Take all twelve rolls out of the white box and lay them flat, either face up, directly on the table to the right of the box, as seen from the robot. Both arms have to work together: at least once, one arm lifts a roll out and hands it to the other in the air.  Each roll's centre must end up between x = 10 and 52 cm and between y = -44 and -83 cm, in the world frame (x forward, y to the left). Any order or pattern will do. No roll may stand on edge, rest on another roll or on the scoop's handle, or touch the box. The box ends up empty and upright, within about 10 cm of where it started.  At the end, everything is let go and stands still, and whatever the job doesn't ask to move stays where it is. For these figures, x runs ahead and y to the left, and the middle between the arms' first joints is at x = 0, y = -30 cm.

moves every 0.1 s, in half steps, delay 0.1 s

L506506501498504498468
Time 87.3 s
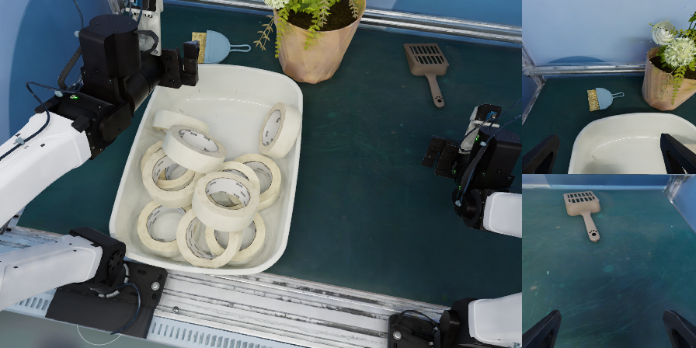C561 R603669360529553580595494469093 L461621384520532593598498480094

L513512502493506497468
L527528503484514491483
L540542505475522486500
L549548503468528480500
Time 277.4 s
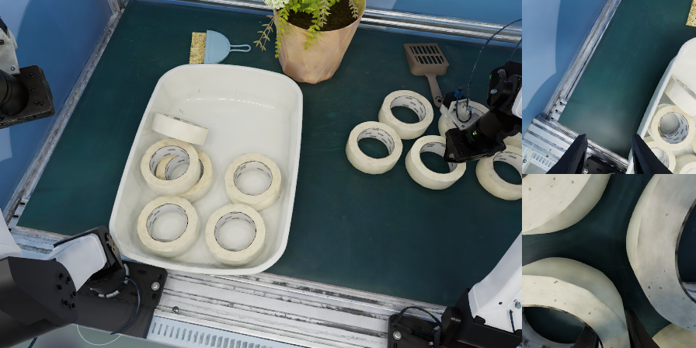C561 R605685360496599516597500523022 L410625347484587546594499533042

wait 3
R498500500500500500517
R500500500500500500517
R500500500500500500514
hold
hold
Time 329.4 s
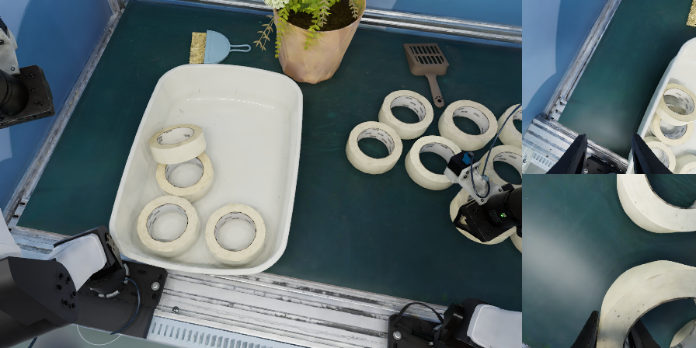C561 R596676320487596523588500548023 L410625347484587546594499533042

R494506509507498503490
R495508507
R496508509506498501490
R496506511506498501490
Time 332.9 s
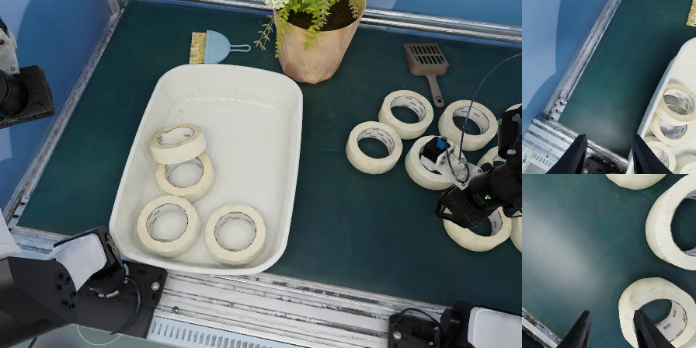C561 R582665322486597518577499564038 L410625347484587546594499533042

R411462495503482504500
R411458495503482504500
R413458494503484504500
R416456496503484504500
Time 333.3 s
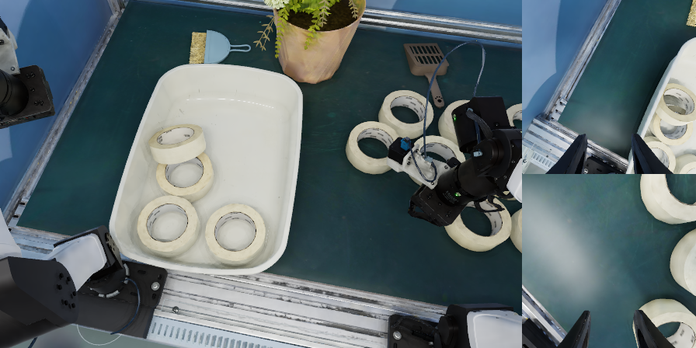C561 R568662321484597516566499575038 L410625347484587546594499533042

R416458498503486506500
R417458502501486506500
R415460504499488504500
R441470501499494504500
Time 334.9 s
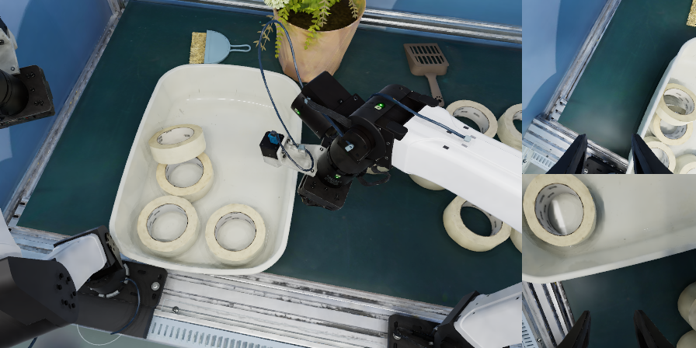C561 R518653322478597511538499592038 L410625347484587546594499533042

R404498520502496510500
R428494518502498510500
R429498514502498510500
R424504508502498510500
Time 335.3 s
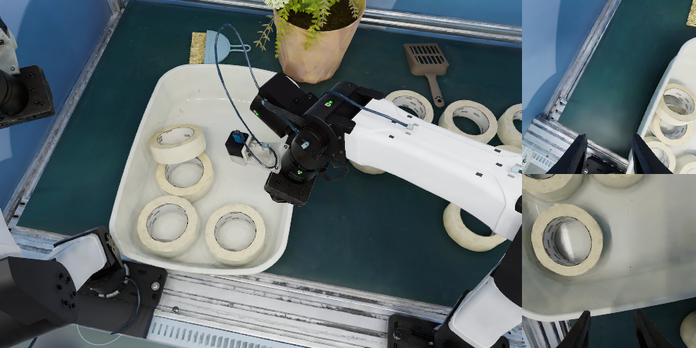C561 R507655325477597510536499593038 L410625347484587546594499533042

R412508509502496510500
R428504506502498510500
R442506505502500510500
R454504505504500509500
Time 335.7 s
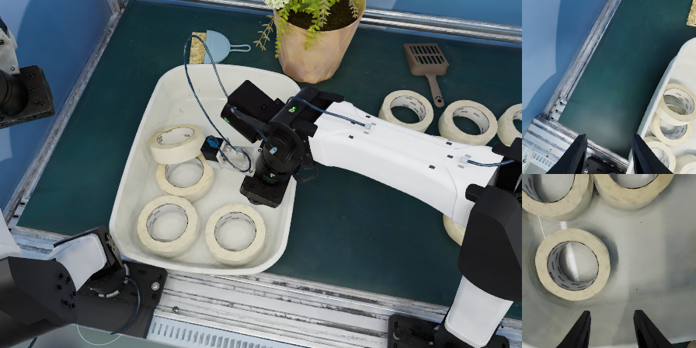C561 R498660325476597509533499594038 L410625347484587546594499533042

R454506505504500509500
R456506502502498508500
R460502504502500510500
R464496503502500510500
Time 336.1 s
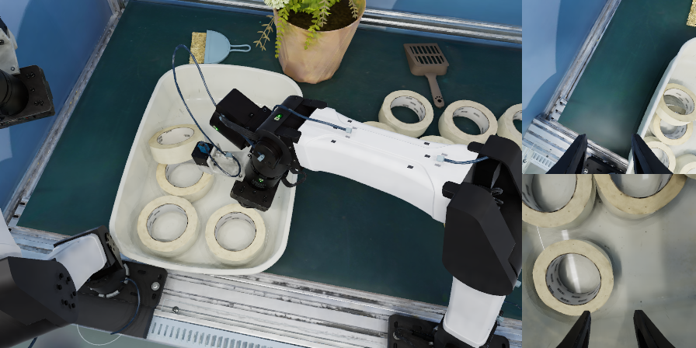C561 R494663326476597509533499595038 L410625347484587546594499533042

R470496502502500510500
R474498501502500508500
R478504500500500508500
R479504498500500508500
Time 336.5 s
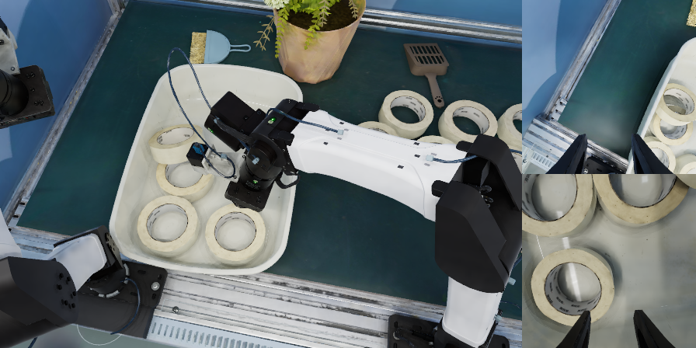C561 R491665326475596510532499595038 L410625347484587546594499533042

R483502497499500506500
R487502494
R490502492
R490500490
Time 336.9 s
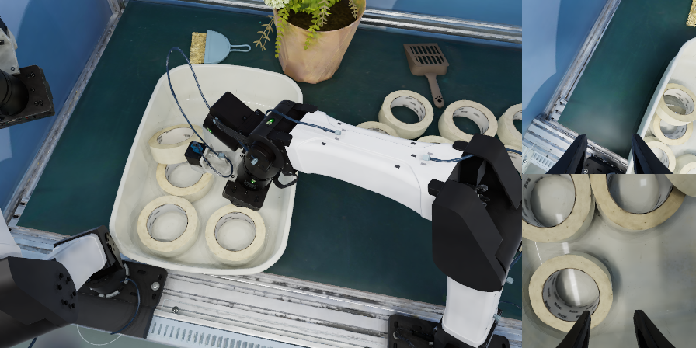C561 R490665327473596511532498595038 L410625347484587546594499533042

R492500491
R492500491
R492500491
R492500491
R492500491
R494500491
R495500493
R497500494
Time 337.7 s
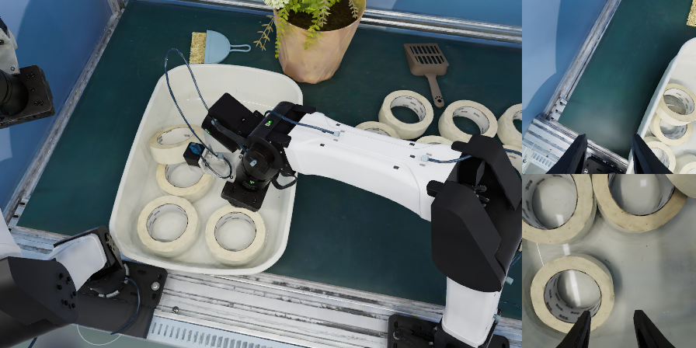C561 R490665327473596511533498594038 L410625347484587546594499533042

R495500495
R495500495
R495500495
R495500495
R495500495
R497500494
R497500494
R497500496
hold
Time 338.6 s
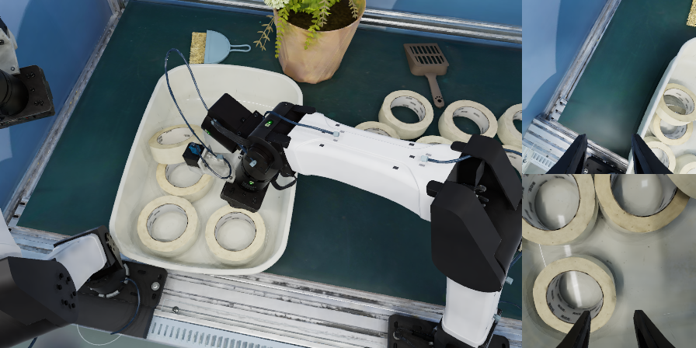C561 R489665326472595510533499595038 L410625347484587546594499533042

hold
hold
R500506498500500500523
R500512498500500502523
R500526498500500502512
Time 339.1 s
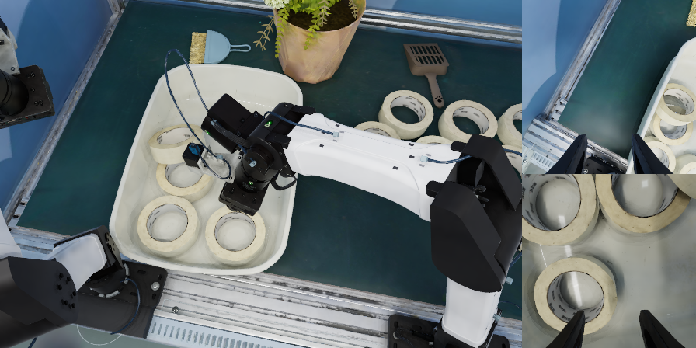C561 R489666326472595510533499595060 L410625347484587546594499533042

R498536500
R494540503
R493544503501500506500
R493544503
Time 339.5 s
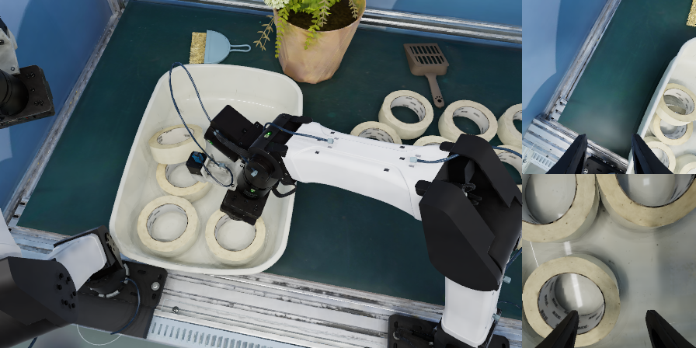C561 R490673325472596509533500595061 L410625347484587546594499533042

R491538504
R489526508503500506500
R489520508
R491516506
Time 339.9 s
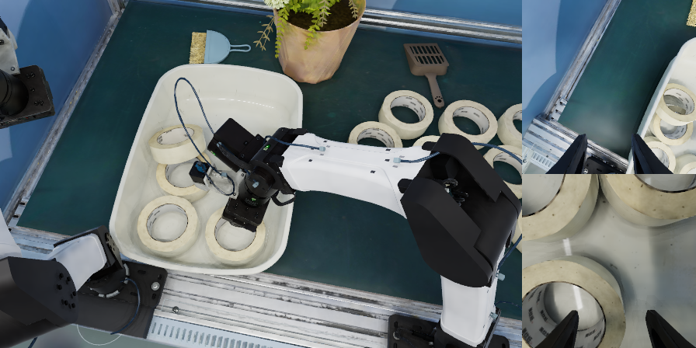C561 R489679325471595509533501595061 L410625347484587546594499533042

R495518505
R496518503
R498516502
R498514502
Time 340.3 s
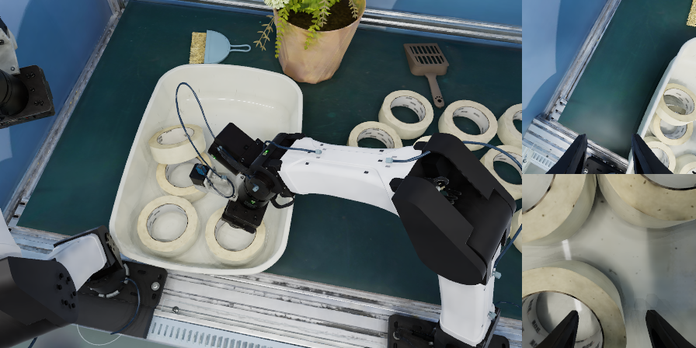C561 R489682325471595510533500595061 L410625347484587546594499533042

R498512502
R498508502
R498506502
hold
